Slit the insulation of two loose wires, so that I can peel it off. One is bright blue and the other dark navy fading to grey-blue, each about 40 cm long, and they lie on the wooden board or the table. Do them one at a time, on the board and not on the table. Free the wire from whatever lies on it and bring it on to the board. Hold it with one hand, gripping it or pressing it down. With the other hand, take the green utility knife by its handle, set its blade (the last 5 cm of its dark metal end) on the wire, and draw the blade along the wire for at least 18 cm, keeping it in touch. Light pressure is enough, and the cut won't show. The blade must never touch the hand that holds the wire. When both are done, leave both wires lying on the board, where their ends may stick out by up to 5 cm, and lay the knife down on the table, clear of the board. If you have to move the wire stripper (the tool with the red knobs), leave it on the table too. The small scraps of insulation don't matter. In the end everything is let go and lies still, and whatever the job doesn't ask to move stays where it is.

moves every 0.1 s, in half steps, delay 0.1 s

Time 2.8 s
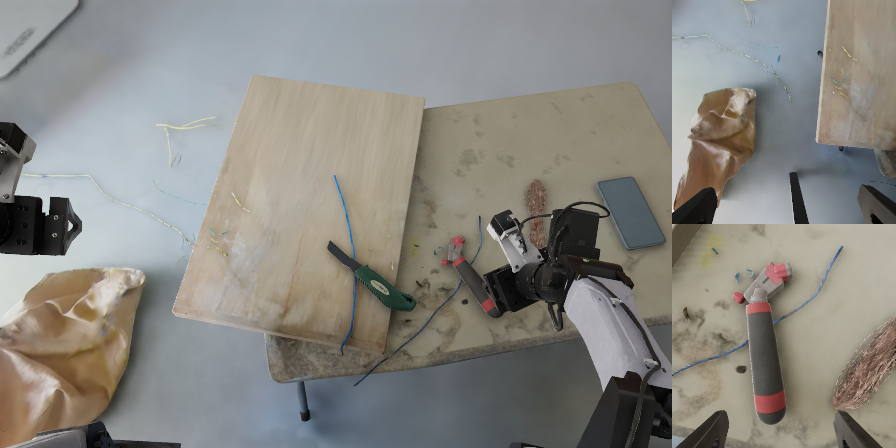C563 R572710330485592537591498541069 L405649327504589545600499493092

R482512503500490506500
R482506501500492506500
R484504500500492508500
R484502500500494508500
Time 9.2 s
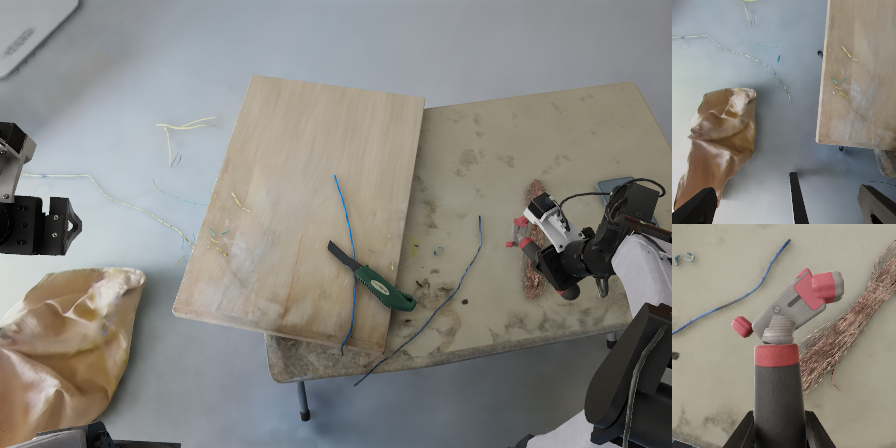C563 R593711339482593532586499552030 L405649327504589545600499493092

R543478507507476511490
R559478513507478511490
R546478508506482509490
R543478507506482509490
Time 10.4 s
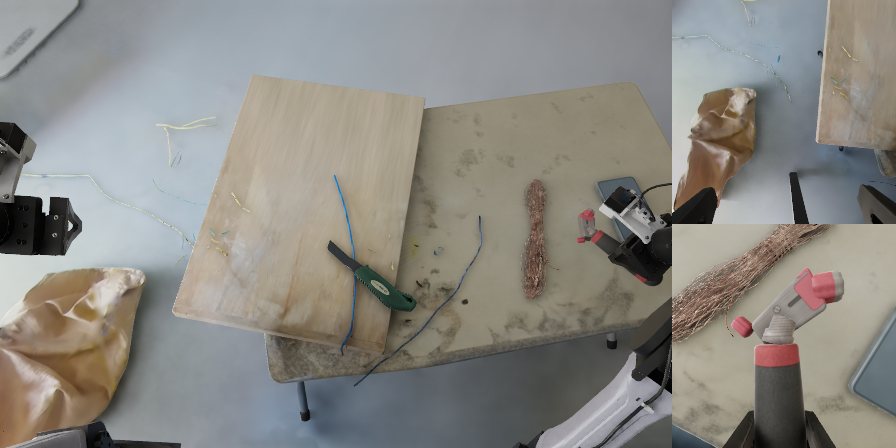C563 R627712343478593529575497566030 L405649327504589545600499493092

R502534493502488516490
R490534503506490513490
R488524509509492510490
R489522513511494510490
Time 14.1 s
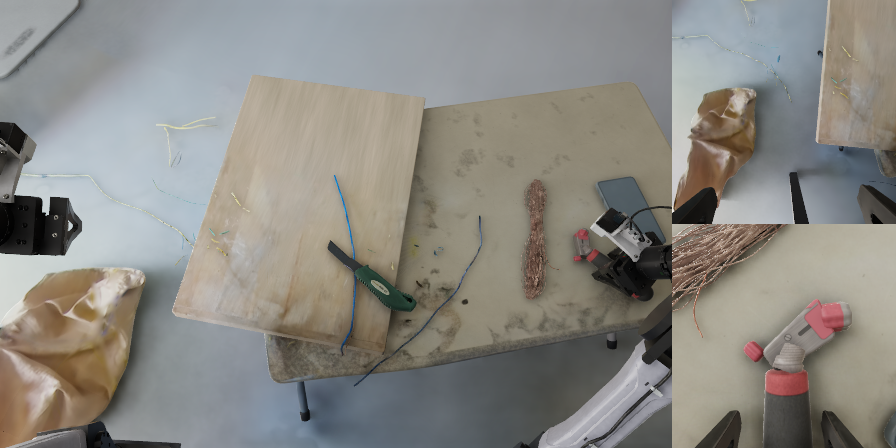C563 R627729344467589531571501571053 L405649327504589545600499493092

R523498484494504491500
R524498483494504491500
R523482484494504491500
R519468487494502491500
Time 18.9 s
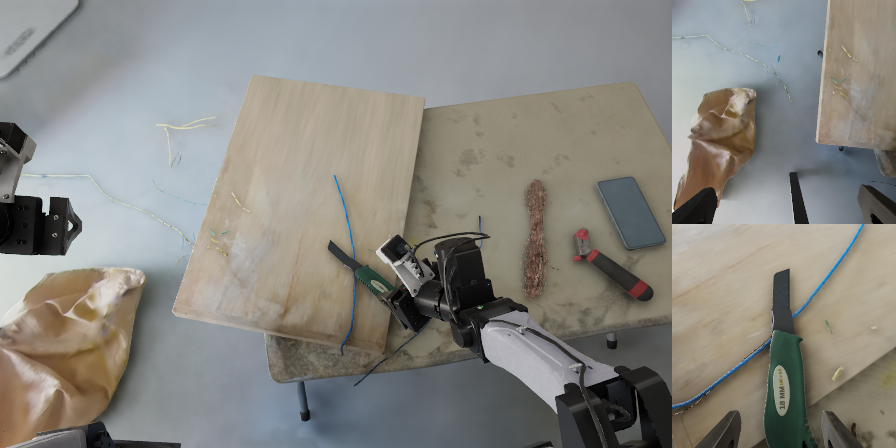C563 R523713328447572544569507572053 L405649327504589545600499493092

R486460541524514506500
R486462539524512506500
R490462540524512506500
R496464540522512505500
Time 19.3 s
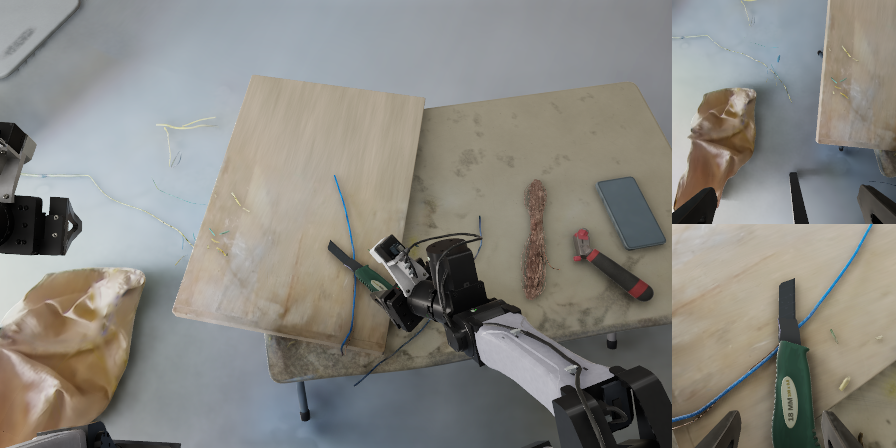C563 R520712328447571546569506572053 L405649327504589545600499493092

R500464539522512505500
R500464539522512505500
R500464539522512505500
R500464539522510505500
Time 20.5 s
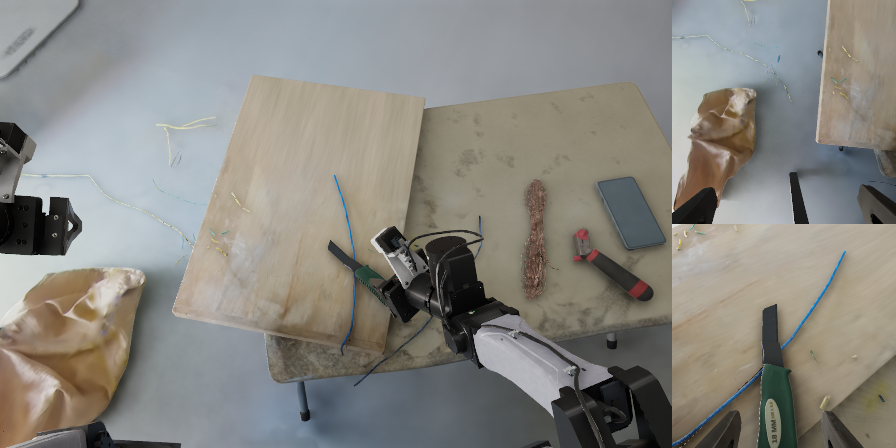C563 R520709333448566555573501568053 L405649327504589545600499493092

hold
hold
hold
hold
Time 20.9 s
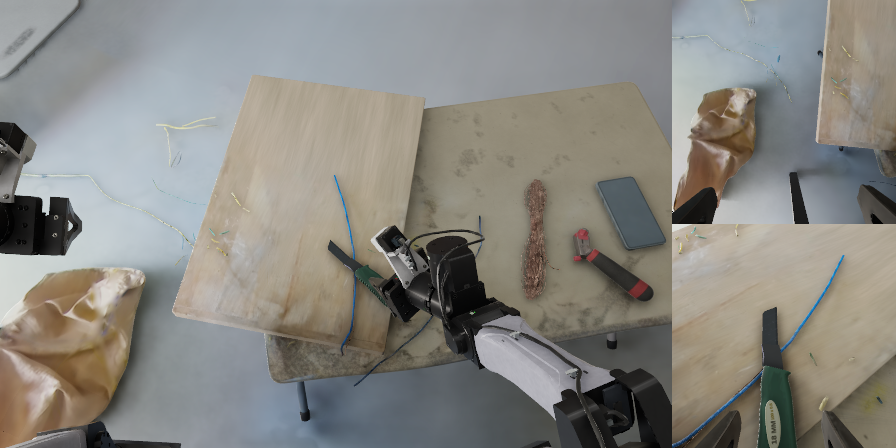C563 R520708333448565556573500568053 L405649327504589545600499493092

hold
R489510507
R481518513
R464538526500502500500
R456548537
R456542545502506501500
R467526548507508502500
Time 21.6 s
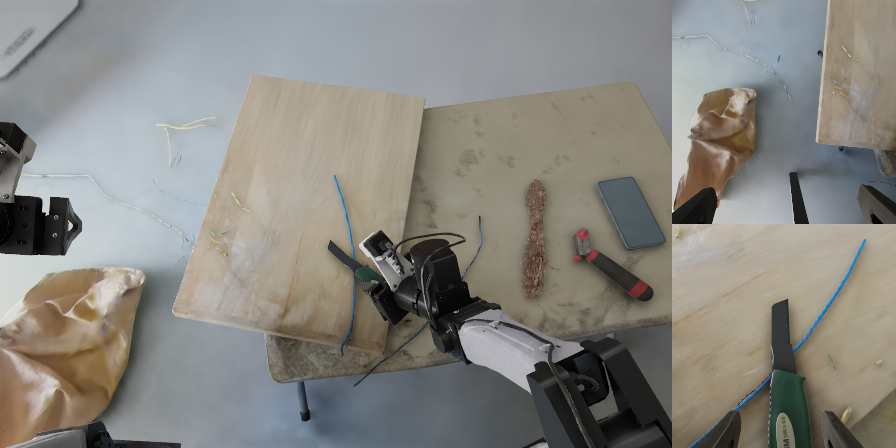C563 R516715334448568552572502569053 L405649327504589545600499493092

R474518544509508504500
R481520536507506502500
R485516529505504503500
R490514523505504503500
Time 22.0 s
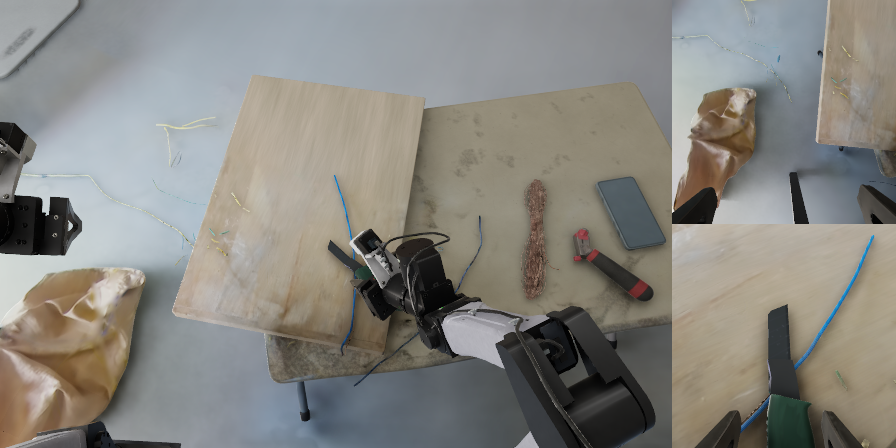C563 R513720337449567554573501568053 L405649327504589545600499493092

R491512521505504503500
R493518519
R495524514
R494522510
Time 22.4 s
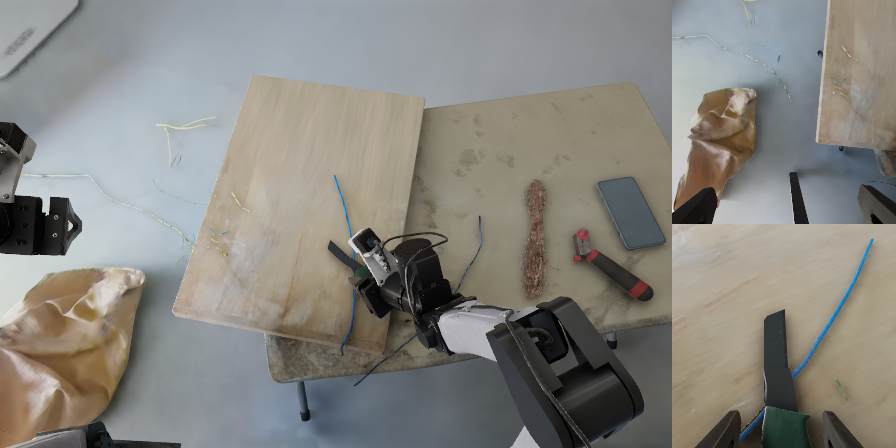C563 R512721339448565555573501568053 L405649327504589545600499493092

R496522507
R498522507
R499524504
R499522502
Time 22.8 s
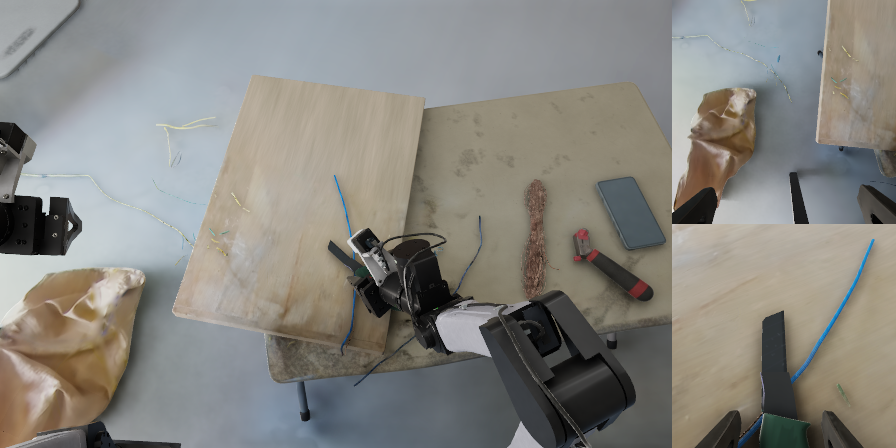C563 R511722340448564556573500568053 L405649327504589545600499493092

R501520502
R501518502
R500520500
R500520500
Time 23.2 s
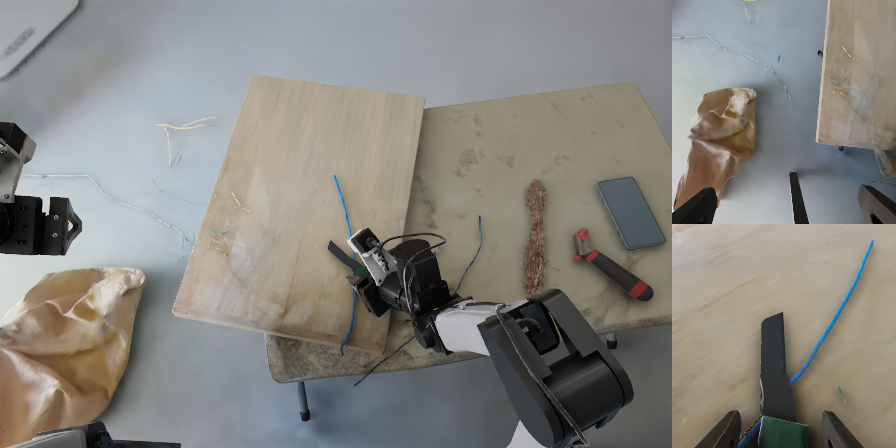C563 R511723340448564557573500568053 L405649327504589545600499493092

R500516500
R501508502
R502506499
R502506499
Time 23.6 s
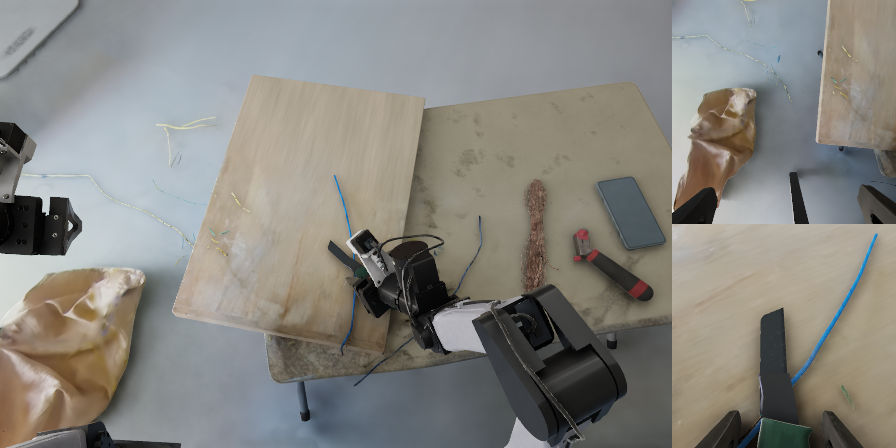C563 R511724340448564556574500568053 L405649327504589545600499493092

R501506498
R501506498
R501506498
R501506498
R501506498
R501506498
R501506498
R503506495
R503506495
R503506495
R501502496
R501500498
R501500498498500499460
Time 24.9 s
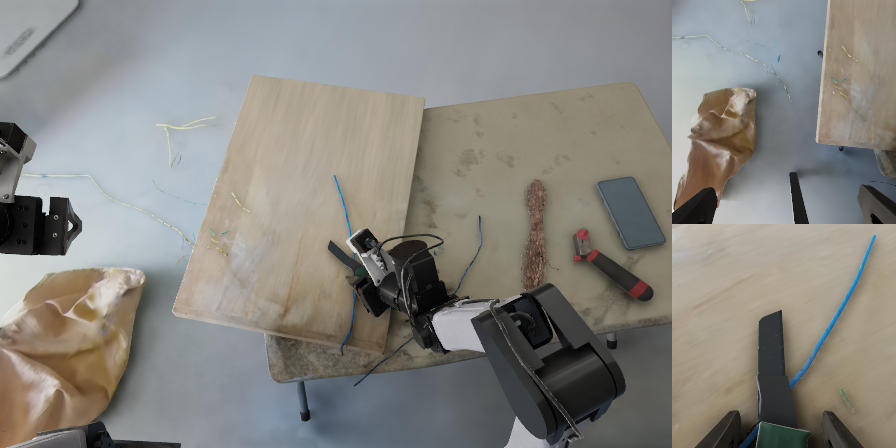C563 R511724340448564557574500567053 L405649327504589545600499493092

R501500498498500499460
R501500496498500499465
R503500497498500499469
R503500497498500499469
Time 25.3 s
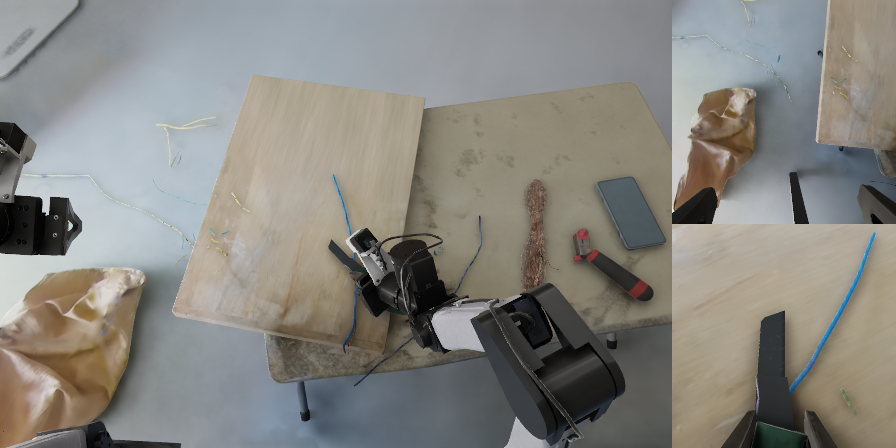C563 R510724340448564556574501567031 L405649327504589545600499493092

R503500497498500499469
R503482497 L513508503
R503466497 L526514505
R503436495 L544526511498498499492
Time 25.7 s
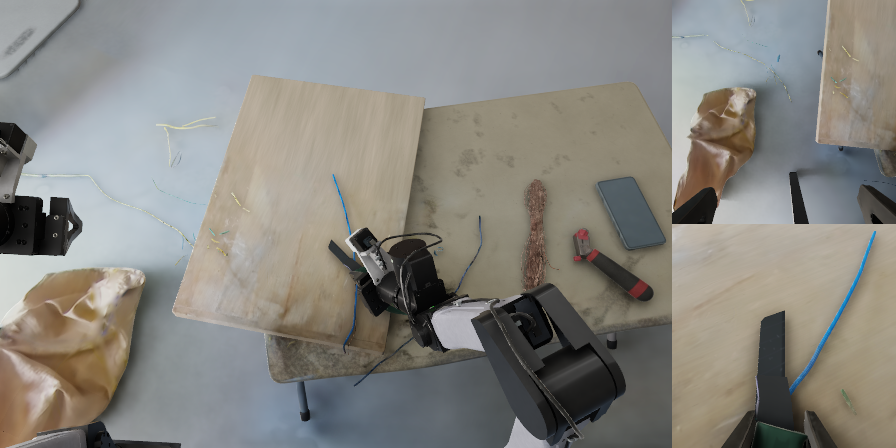C563 R511724340448565556574501567031 L406650327504590544600499492092

R502408499 L558530516500494500492
R497382511509500502490 L559530519502490499500
R505378511513500501490 L560530523504486501493
R519390501511502495490 L559528528504484501493
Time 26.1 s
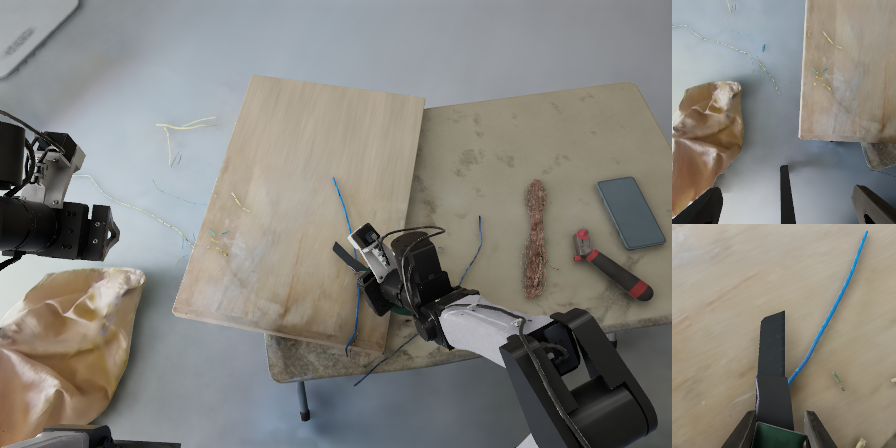C563 R512716338451570553575502566031 L417657328507592538599497489083

R534408489508502490490 L562530529504484501500
R525432493508502492490 L538522527506484500500
R539444490509502485490 L537528529504484501493
R556450483509504481490 L543532530502484501493
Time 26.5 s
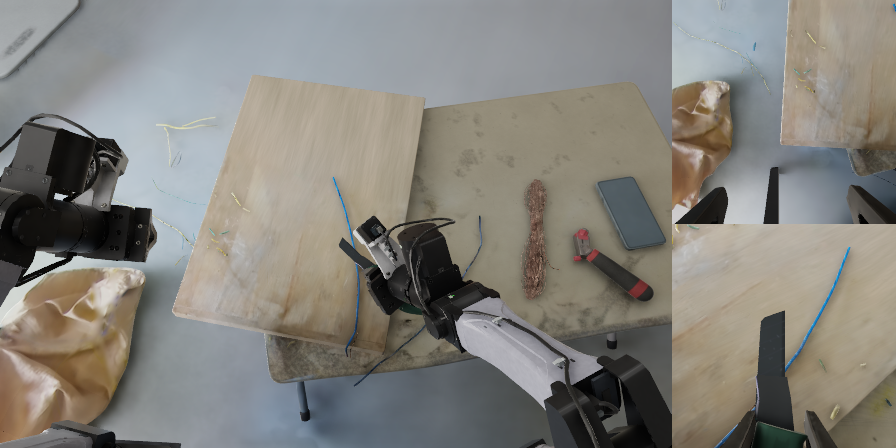C563 R516707334456574551575500566031 L427662329507592538599496490077

R572446477510506475490 L559538534502486501500
R558448486512506482490 L549532528502490501500
R561460480509506479490 L545532527502486499493
R568470474505506474490 L549530528504486499493
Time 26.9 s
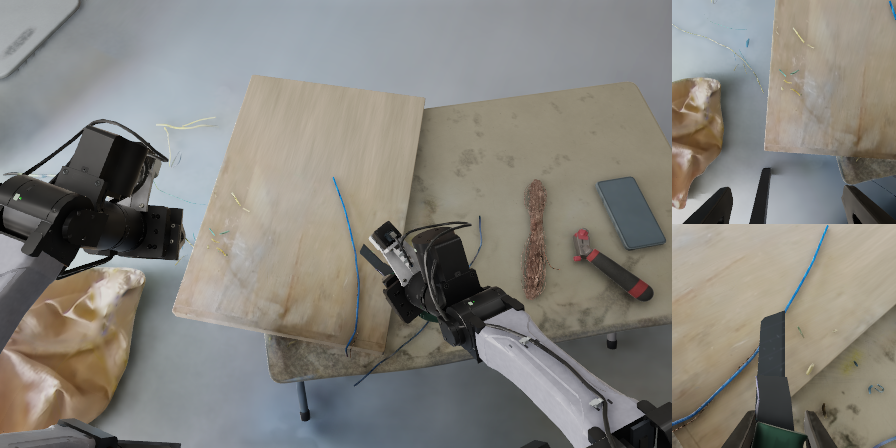C563 R525703329466579552577492563031 L437667332507593536600496492070

R580466466504506470490 L560540530502488501500
R566468476508504477490 L550534526502490501500
R568470474506506476490 L548536526502488501493
R570474469505506474490 L553536529502488501493
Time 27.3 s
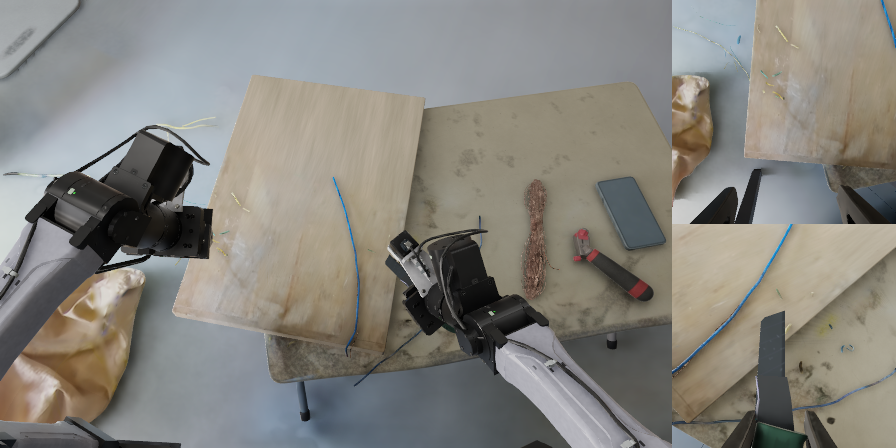C563 R535700324478583551578483560031 L446673334507594534600495494064

R581474462502506470490 L566542530502488501500
R562476475506504478490 L550530526502490501500
R547484483506502482490 L551524528504488499493
R536488488504502484490 L556518533508488498493
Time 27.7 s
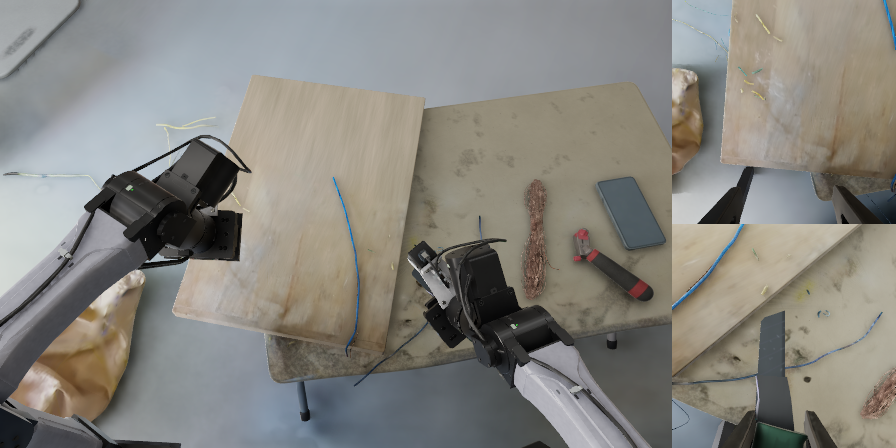C563 R544698318490586550577475558031 L455680335505595530600496496057

R536486488507502486490 L572526537506490498500
R528482497508502490490 L558518530508492498500
R519482503511500495490 L556518531508490498493
R512484507510500497490 L558518532508490498493
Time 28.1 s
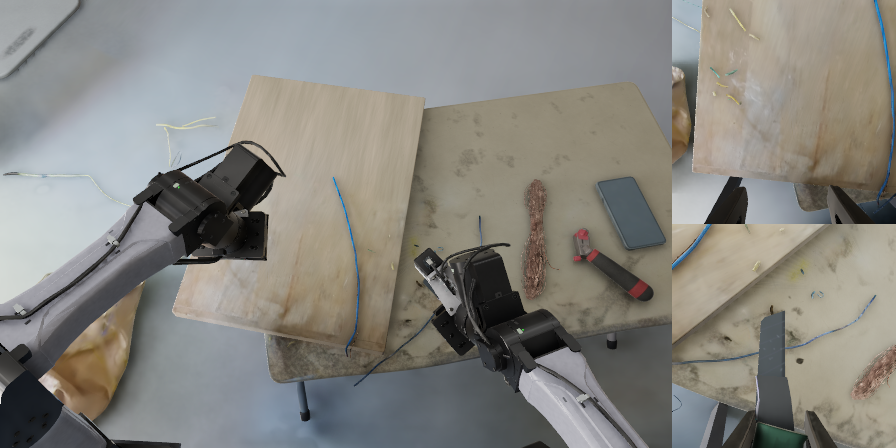C563 R548698315497588548576472558031 L464686337505596529600496497051

R507484511512500499490 L574526536506490498500
R505484511512498499490 L558522530506492498500
R503482512513498501490 L557522528504492499493
R503484512511498501490 L560522530504490499493
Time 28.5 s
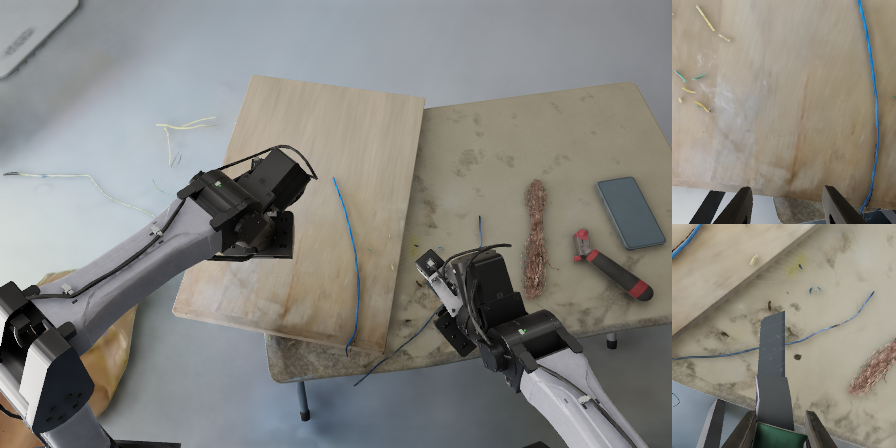C563 R549698315498588548576470558031 L474691339505596528600495499045

R501490512509500502490 L575528532503490497500
R499494511506500500490 L555526520502494499500
R496496509 L553528519502492501493
R496496509 L560526523504492499493
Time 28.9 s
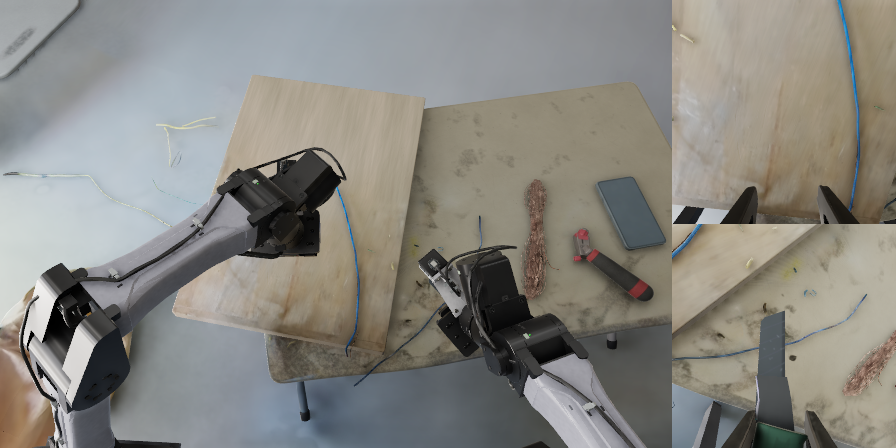C563 R550697315498587550576469558031 L483696342506596526600494501038

R495496505 L576534527502492499500
R497498503 L554530517501494502500
L552534515499492502494
L550536516499492502494
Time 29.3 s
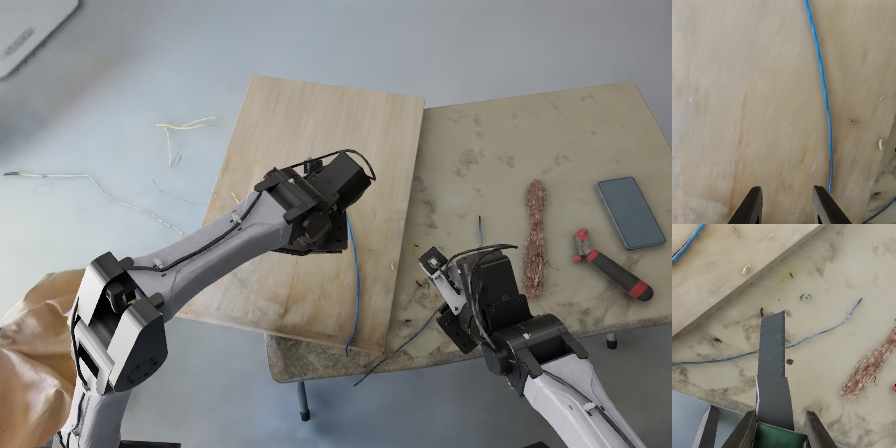C563 R550696316498586552576468557031 L494701345507596526600492502032

L560540517499492502500
L540540504496494507500
L524544496495494512500
L509544495494494516500
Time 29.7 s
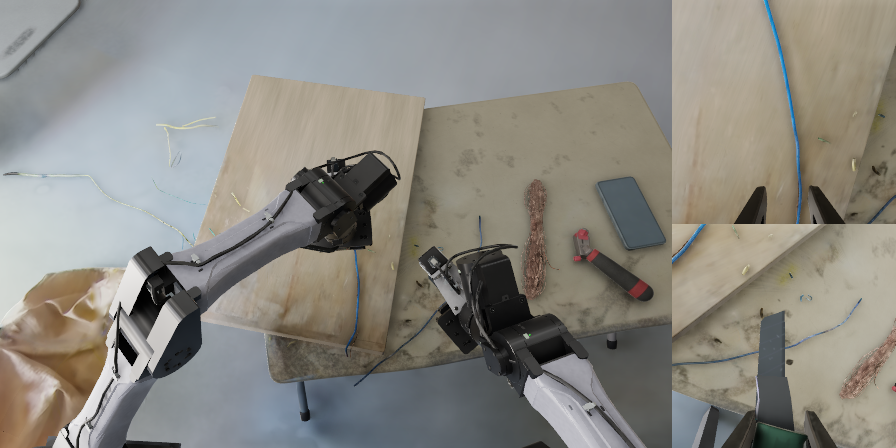C563 R550696316498586552576468557031 L504706349510596527599489504028

L506544498496494516500
L503544497496496518500
L496540493496496518500
L493530496498496515500
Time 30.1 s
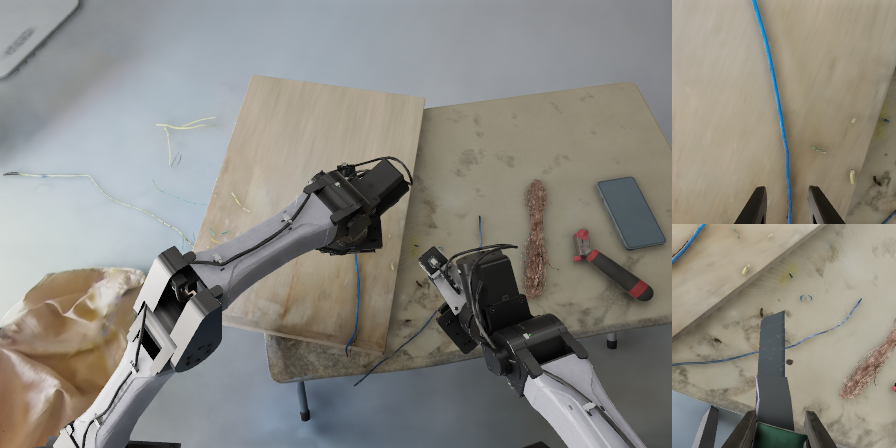C563 R550696316498586552576468557031 L508711349508596526599491505028

L488526495498496515500
L486526495498496517500
L484530496498496517500
L483534492499496519500
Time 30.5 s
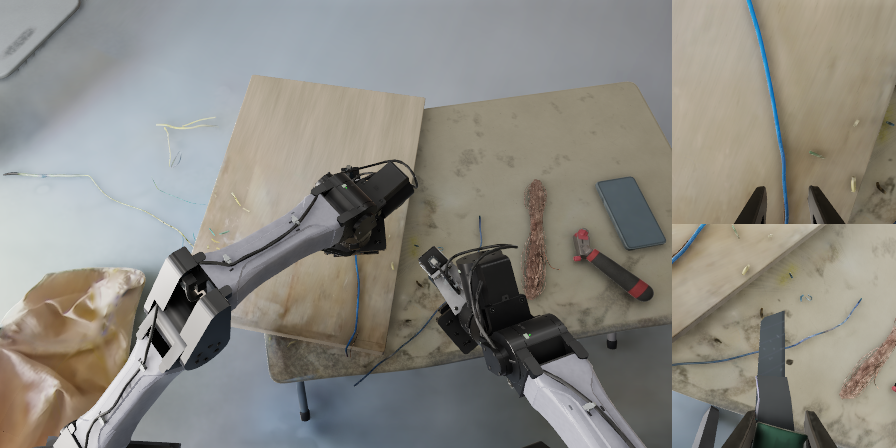C563 R550696316498586552576468557031 L509713350506597525600492505028

L481532493499496519500
L483524492498498517500
L484518494500498515500
L482514494499498513500
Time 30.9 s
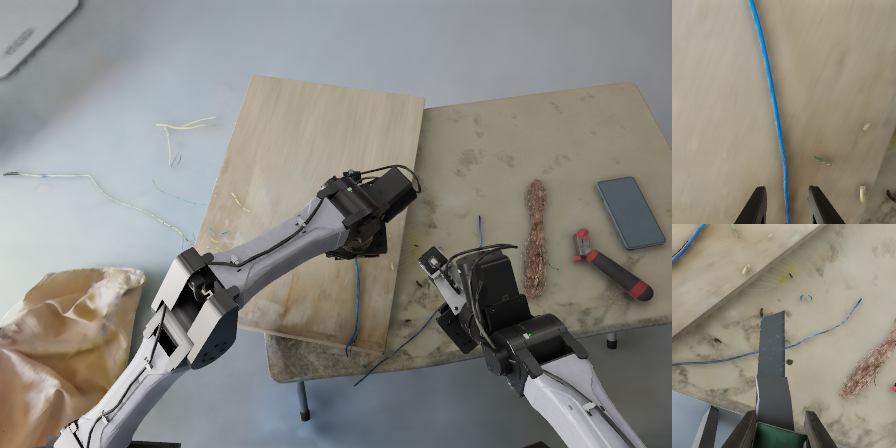C563 R550696316498586552576468557031 L509716349503597525600495505028

L482512494499498513500
L482512494499498513500
L482512494499498513500
L486512493499498513500
L491510496500498508500
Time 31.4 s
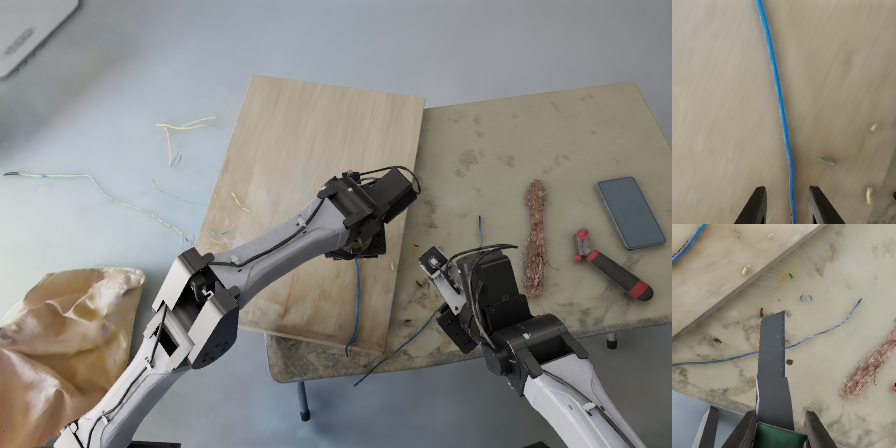C563 R550696316498586552576468557031 L508717349501597525600498506028

L495506497
L496500499
hold
hold
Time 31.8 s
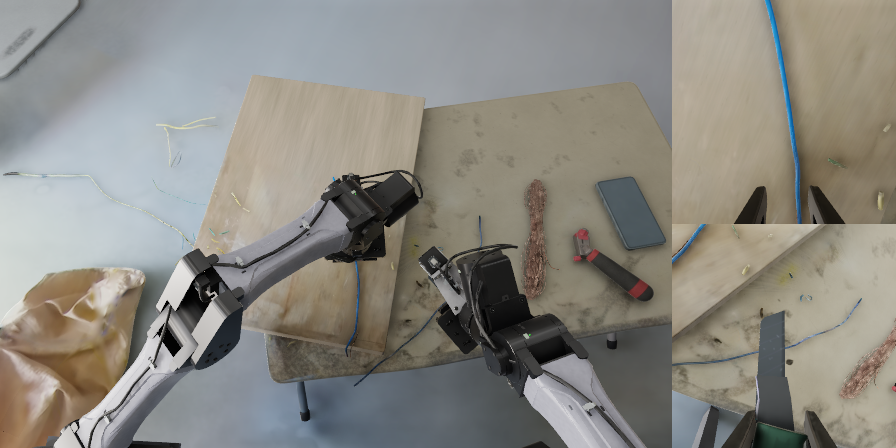C563 R550696316498586552576468557031 L507718349498597525600501506028

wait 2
L502506499498498501500
L506512500498496501500
L511520501500494500500
L513526503500494500500
L515524502
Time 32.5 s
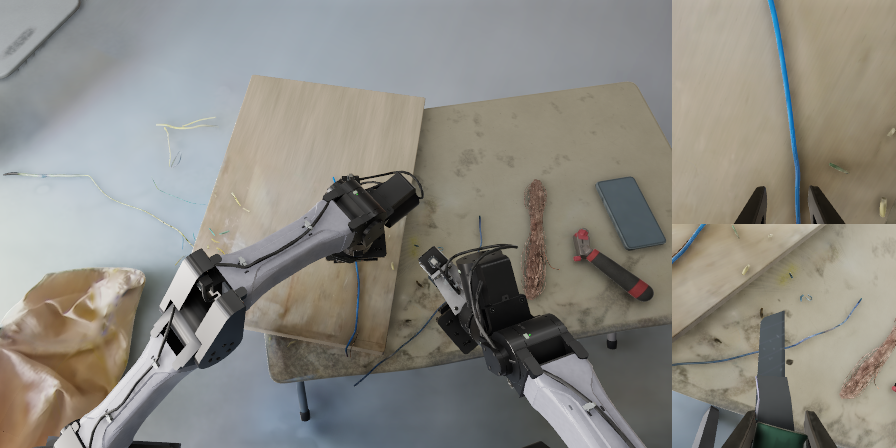C563 R550696316498586552576468557031 L507719349497597524600501508028

L515518502
L511516503
L509514502501498498500
L507514504
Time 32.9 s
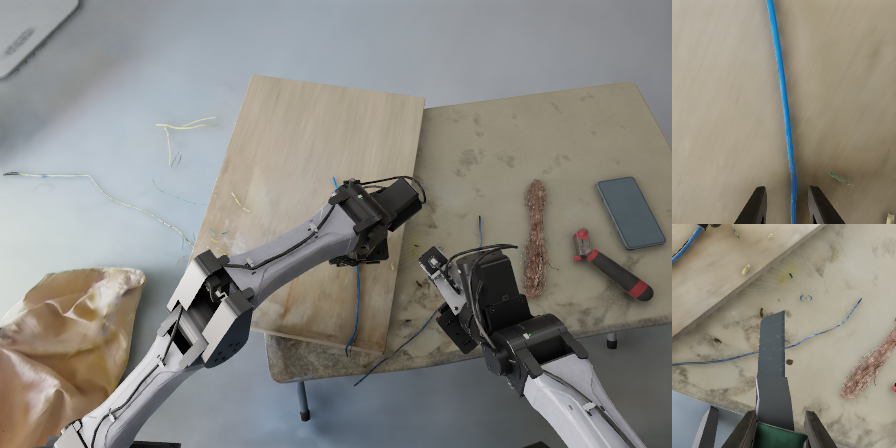C563 R550696316498586552576468557031 L508722349496597524600502510028

L507520504
L507524504
L507524504
L509522504
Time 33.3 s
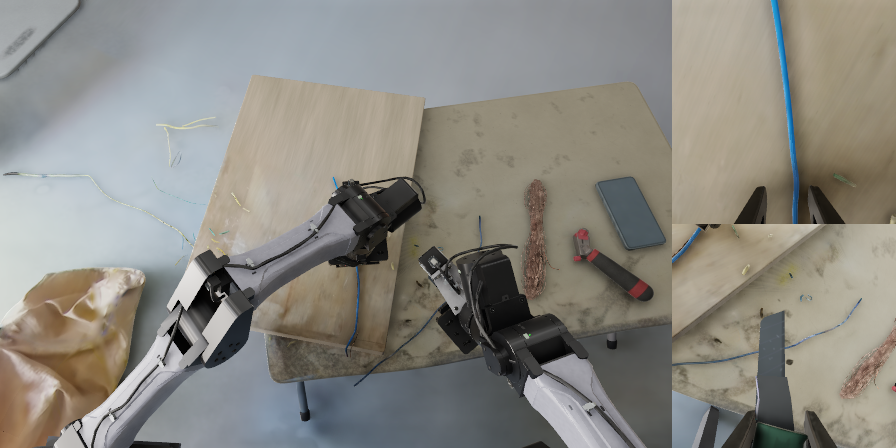C563 R550696316498586552576468557031 L508723348495597523599503510028

L512518505
L512516505
L512516505
L512516505
L510514506
